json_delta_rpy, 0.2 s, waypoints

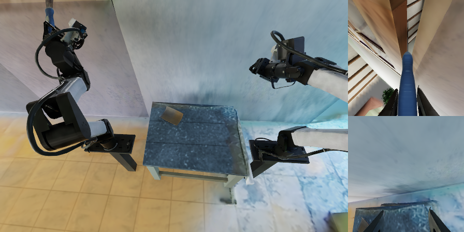R 305 -283 595, 75 19 -63, -11 -91 -40, 58. L 285 546 810, 70 53 47, 59 -8 -80, 24. Camera -289 24 1077, 57 9 -82, 8 -100 -5

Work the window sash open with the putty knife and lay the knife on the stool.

{"right": {"position": {"x": 0.0, "y": -0.1, "z": 0.2}}, "left": {"position": {"x": -28.3, "y": 0.1, "z": 6.6}, "rotation": {"roll": -1.6, "pitch": -3.6, "yaw": -1.1}, "grip": 0.00}}
